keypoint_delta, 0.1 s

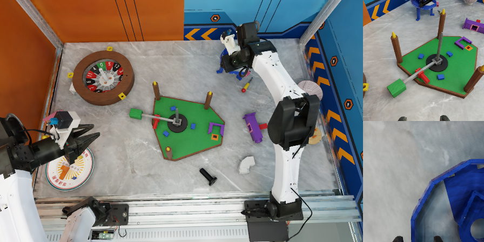R 186 741 537, -25 87 44, 91 5 42, 24. L -244 565 186, 70 44 56, 64 -1 -77, 27. Camera 837, 0 93 36, 100 0 0

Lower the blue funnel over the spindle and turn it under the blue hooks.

R495505504494498498502499503 L500500500497500503503499496
